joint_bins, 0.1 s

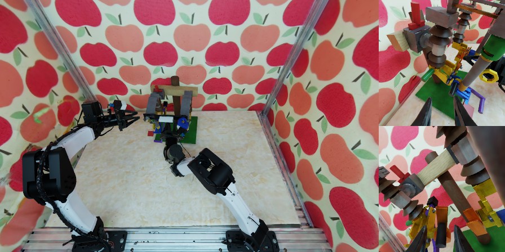R joints 47 138 79 84 43 19, 472 34 196, 95 2 31, 20 -81 -55, 36. L joints 6 108 79 1 67 36, 478 208 242, 46 -87 -18, -89 -43 -18, 30. Camera -59 -56 798, 65 0 -76, 0 -100 0

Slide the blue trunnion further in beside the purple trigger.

131 125 123 131 131 126 99 124 123 127 119 118 123 0
